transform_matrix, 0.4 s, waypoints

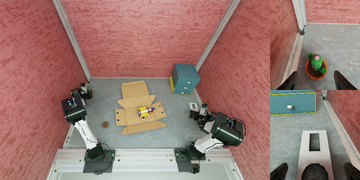R 312 -460 47, 86 -13 -49, -14 -99 1, 93. L 508 507 64, 89 3 -46, 4 -100 1, 66. Camera -130 85 869, 64 -2 -77, -1 -100 2
right matrix: 0.487 -0.145 0.862 0.312 -0.066 -0.989 -0.129 -0.460 0.871 0.006 -0.491 0.047; gripper: 0.093
left matrix: 0.462 0.035 0.886 0.508 0.021 -0.999 0.028 0.507 0.887 0.006 -0.462 0.064; gripper: 0.066

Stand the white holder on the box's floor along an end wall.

right matrix: 0.633 -0.135 0.762 0.315 -0.088 -0.991 -0.102 -0.460 0.769 -0.002 -0.639 0.021
left gripper: 0.067
